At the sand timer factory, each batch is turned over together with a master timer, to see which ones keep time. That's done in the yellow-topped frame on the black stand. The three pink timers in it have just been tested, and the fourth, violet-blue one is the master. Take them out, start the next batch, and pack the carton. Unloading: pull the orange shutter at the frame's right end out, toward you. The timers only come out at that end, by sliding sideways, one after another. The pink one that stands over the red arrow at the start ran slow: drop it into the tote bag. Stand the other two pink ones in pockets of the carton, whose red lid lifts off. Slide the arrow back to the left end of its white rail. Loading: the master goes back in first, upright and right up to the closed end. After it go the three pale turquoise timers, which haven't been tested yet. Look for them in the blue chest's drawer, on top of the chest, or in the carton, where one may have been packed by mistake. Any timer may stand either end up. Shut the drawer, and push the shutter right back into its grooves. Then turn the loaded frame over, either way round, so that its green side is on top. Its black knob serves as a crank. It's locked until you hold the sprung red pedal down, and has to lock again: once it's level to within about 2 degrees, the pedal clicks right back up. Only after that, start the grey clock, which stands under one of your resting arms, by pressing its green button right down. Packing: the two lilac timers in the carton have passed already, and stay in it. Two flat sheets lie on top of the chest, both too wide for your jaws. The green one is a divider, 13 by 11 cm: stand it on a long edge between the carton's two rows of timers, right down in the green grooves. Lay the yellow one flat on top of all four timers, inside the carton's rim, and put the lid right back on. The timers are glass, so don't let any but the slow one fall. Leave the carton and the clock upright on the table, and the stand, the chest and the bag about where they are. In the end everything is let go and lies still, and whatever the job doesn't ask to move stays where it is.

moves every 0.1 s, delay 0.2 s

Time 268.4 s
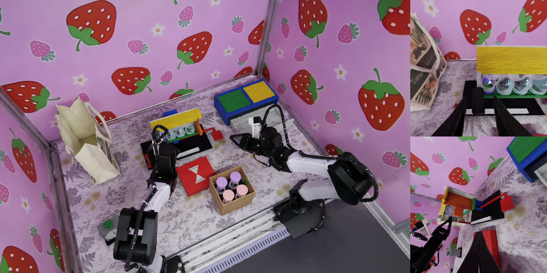C556 R526732405421528555547585524000 L452728396466535587593500536045

R500501497
hold
hold
hold
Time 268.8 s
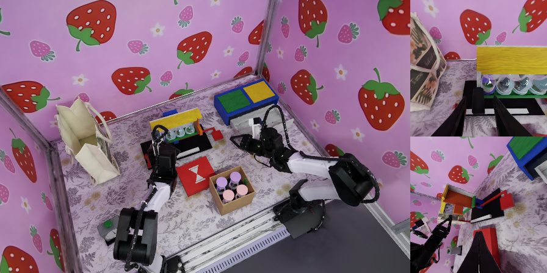C556 R526733404420528553546585524000 L452728396466535587593500536045

R512509496501499495500
R523518492502498490500
R532526488503497486500 L500499500
R526525488502496487500
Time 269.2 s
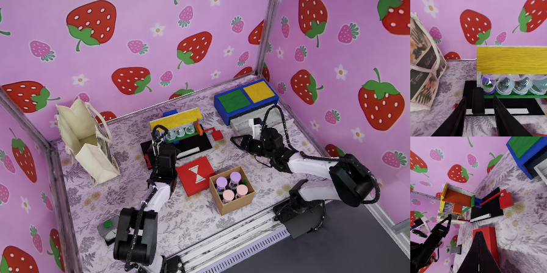C556 R528734403421530553548584524000 L452728396466535587593500536045

R529523491504495484500
R534519494506494482500
R534516495507495482500
R535516497509494481500
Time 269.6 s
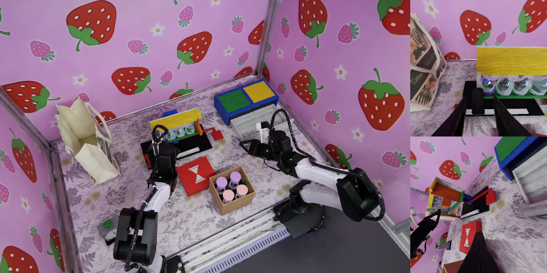C556 R538739401424537554558577528000 L452728396466535588593500536045

R535519499509493480500
R533518502508494482500
R531515506509494483500
R529512510511493484500
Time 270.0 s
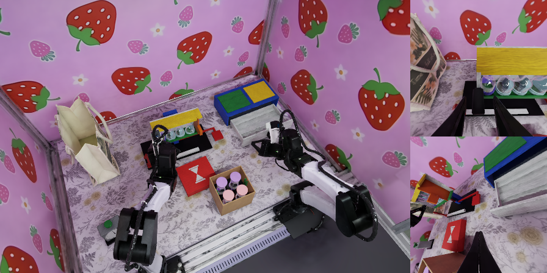C556 R551742403432544558570563535000 L452728396466535588593500536045

R531509515512495485500
R530508519512495485500
R528506522513495485500
R528503527515496485500
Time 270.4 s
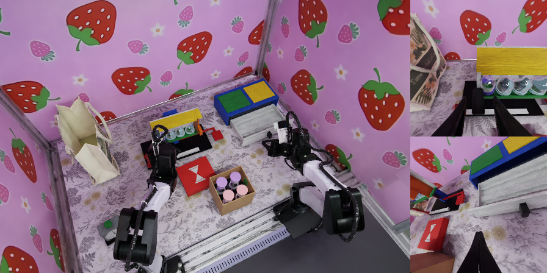C556 R563747407439549562579548539000 L452728396466535587593500536045

R519494524514496488500
R518493528515497488500
R521493533517498486500
R528499538516500485500
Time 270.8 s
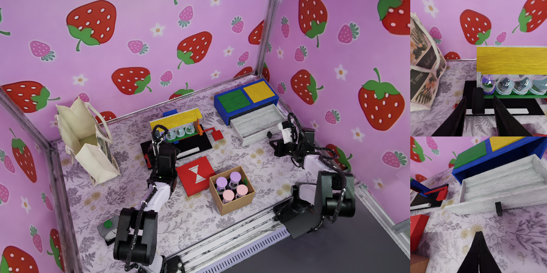C556 R573753412446555564584535541000 L452728396466535587593500536045

R529505541515502481500
R528508542516504478500
R523501538516504480500
R512499538512505485500
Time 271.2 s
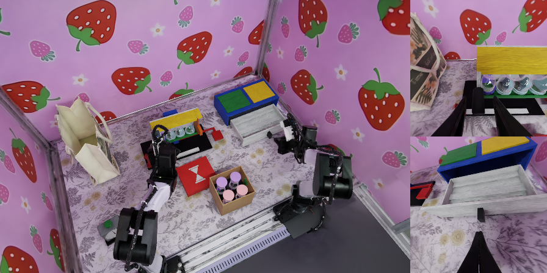C556 R580758419454556568588520543000 L452728396466535587593500536045

R503496539508506489500
R493495544505505493500
R489494546503505496500
R488494548502505499500
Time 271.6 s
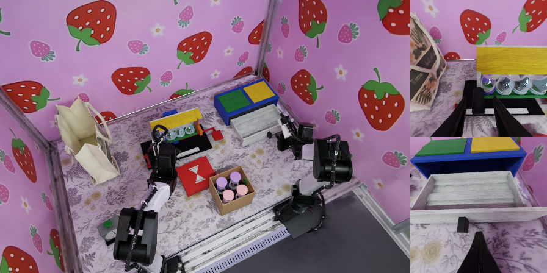C556 R582761428464558573591504542000 L452728396466535587593500536045

R485495549502504500500
R488494543502504501500
R486494543503503501500
R484493544502503501500
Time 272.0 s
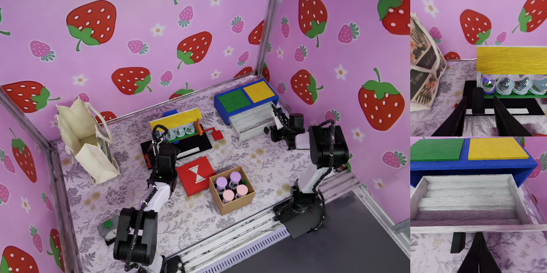C556 R578762440466560572591502541000 L452728396466535587593500536045

R484493542502502501500
R484493541502502501500
R485494540502502501500
R483494541503502501500
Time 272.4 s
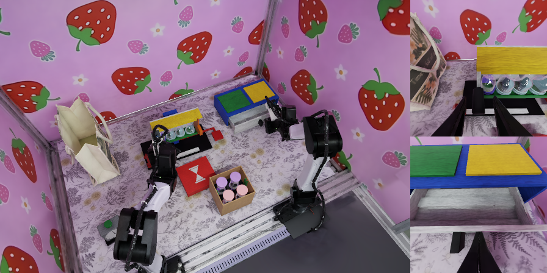C556 R573762451466560572591502542000 L452728396466535587593500536045

R483493540503502501500
R488493529504502501500
R493493519504501501500
R496493512503501501500
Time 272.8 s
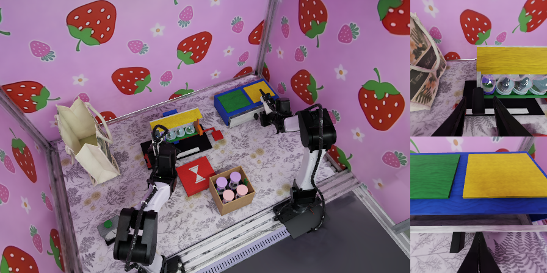C556 R568762461466560572591501542000 L452728396466535587593500536045

R496493511503501501500
R496493511503501501500
R497493512503501501500
R502490498501502501500
R508487483498502501500
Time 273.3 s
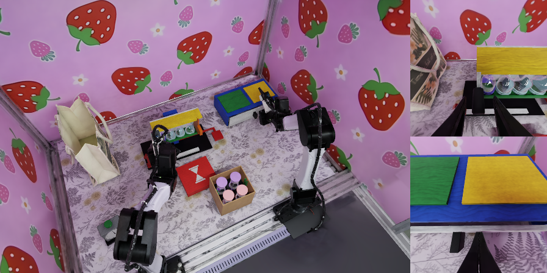C556 R568762462466560572591501542000 L452728396466535587593500536045

R510487476497502500500
R505483466494503500500
R499484460491505499500
R497489458489506499500
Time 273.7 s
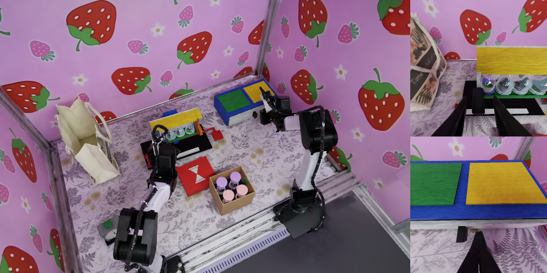C556 R568757460466559573591501541000 L452728396466535587593500536045

R488490458489505499500
R483492460489505499500
R482495462490506499500
R478497465491506499500
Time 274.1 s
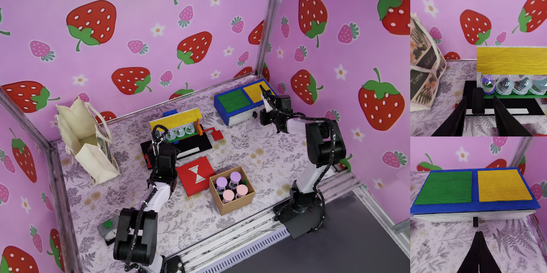C556 R565748451468561572592502539000 L452728396466535587593500536045

R476499470493506499500
R474500473494506499500
R472502478495506499500
R470501484498506500500
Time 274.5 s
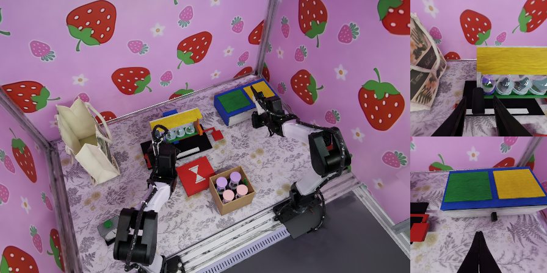C556 R554744442468564570592504539000 L452728396466535587593500536045

R468499489499506501500
R467504492499506500500
R467512493498507499500
R467517492498507499500
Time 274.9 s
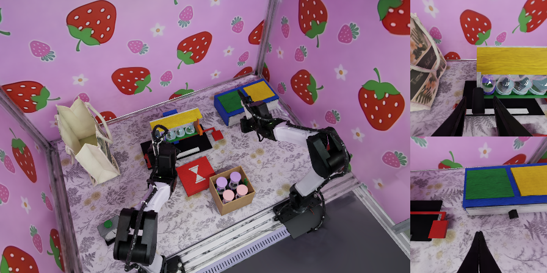C556 R541743436468565569592505539000 L452728396466535587593500536045

R469519491498506498500
R471517492498505498500
R475514494499504498500
R479512495499504498500
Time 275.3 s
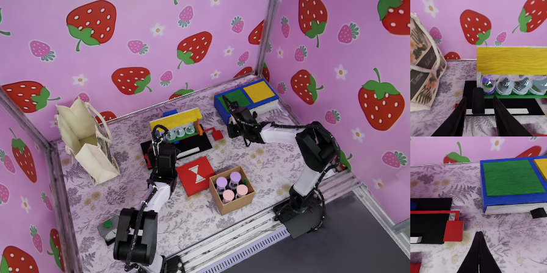C556 R528749432469568567592504538000 L452728396466535587593500536045

R488509497500504498500
R491508497500504498500
R494508497499503498500
R493508496499503498500
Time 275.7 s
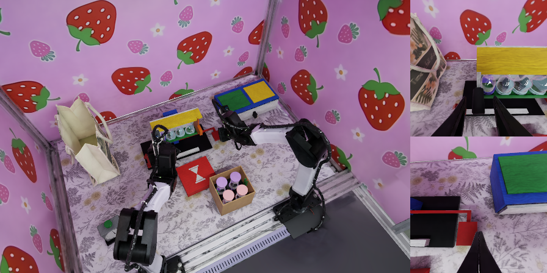C556 R519752430470569566592504538000 L452728396466535587593500536045

R494508496499502498500
R496509495499502497500
R497509496498502497500
R497509496498502497500
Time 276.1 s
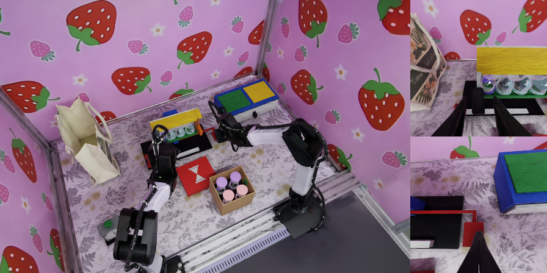C556 R516753429470569566593504538000 L452728396466535587593500536045

R497509496498502497500
R500509496499502496500
R503508497499502496500
R505507498499502496500
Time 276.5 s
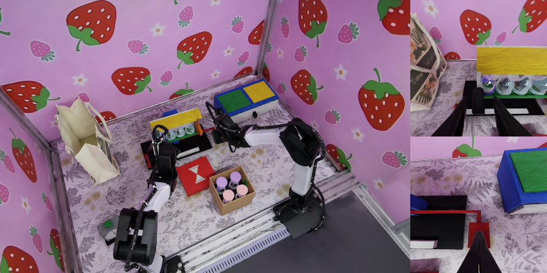C556 R513754428470569566592504538000 L452728396466535587593500536045

R505506499499502497500
R505506499499502497500
R505506499499502497500
R504505499499502497500
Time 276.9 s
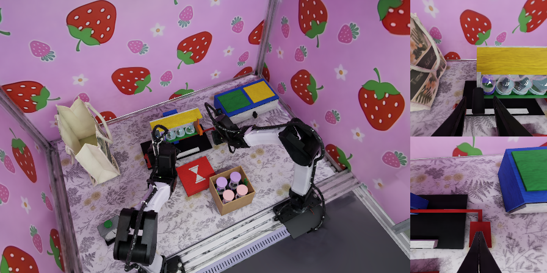C556 R513754427470569566592503538000 L452728396466535587593500536045

R503504499
R501502499
hold
hold
